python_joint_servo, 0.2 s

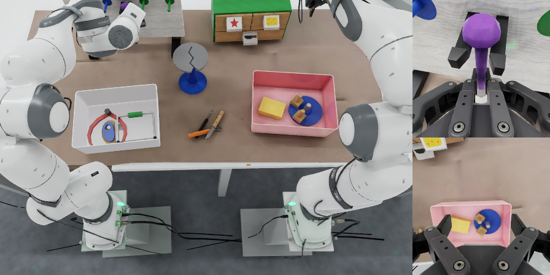R joints 1 -3 -1 -93 -1 92 8, 547 -395 356, 6 -2 -100, -11 -99 2, 88. L joints 28 7 -41 -121 80 162 -90, 688 300 183, 76 14 -63, 19 -98 1, 13. Camera -192 -12 1110, 38 1 -92, 0 -100 -1
right.servo_j([0.020, -0.058, -0.015, -1.626, -0.025, 1.610, 0.140])
right.gripper.move(0.088)
left.servo_j([0.488, 0.121, -0.719, -2.112, 1.398, 2.822, -1.571])
left.gripper.move(0.013)

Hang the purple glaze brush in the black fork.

left.servo_j([0.489, 0.119, -0.725, -2.119, 1.390, 2.812, -1.563])
left.gripper.move(0.036)
